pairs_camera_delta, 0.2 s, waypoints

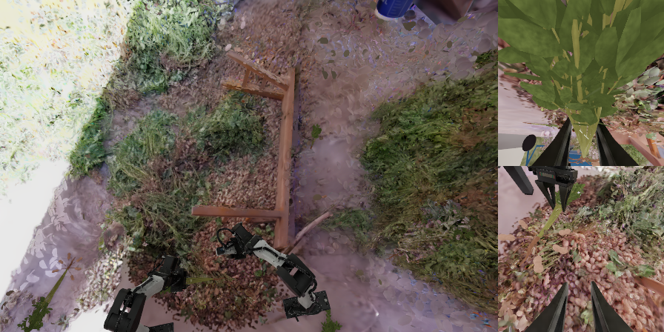R -104 426 1291, -63 47 61, -25 -87 41, 32. L -307 579 1323, 42 41 81, -3 -88 47, 32. Camera 1520, 0 -45 -89

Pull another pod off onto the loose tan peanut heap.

R: position x=+14 y=+37 z=-13 rotation rx=-6.8 ry=+1.0 rz=-11.1 grip=+1 | L: rotation rx=+0.1 ry=-0.1 rz=+0.0 grip=-32
